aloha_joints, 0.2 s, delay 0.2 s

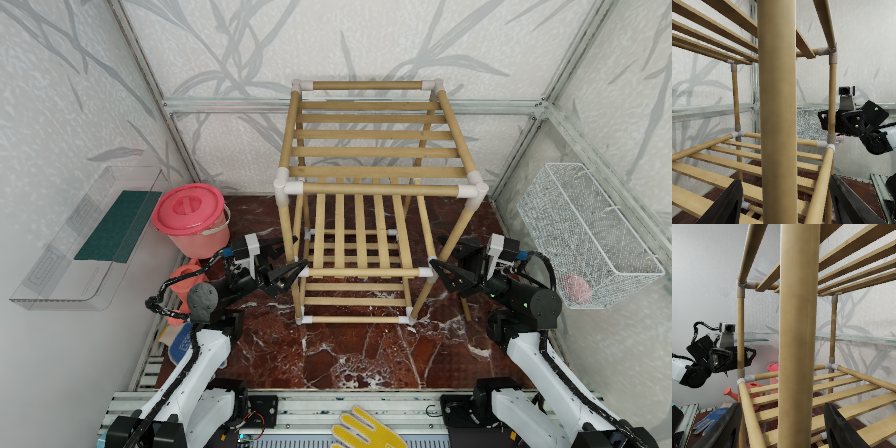R joints 4 52 26 64 -56 33, 226 -150 379, 38 86 34, 91 -41 0, 59. L joints -6 55 26 63 56 -31, 236 140 363, 38 -87 32, -92 -39 3, 60. Camera -120 64 893, 63 -1 -78, 0 -100 1
[-0.109, 0.968, 0.450, 1.094, 0.974, -0.534, 0.63, 0.068, 0.913, 0.451, 1.120, -0.985, 0.573, 0.62]

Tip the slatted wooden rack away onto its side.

[-0.127, 0.976, 0.486, 1.064, 0.924, -0.491, 0.00, 0.085, 0.930, 0.454, 1.095, -0.953, 0.538, 0.00]
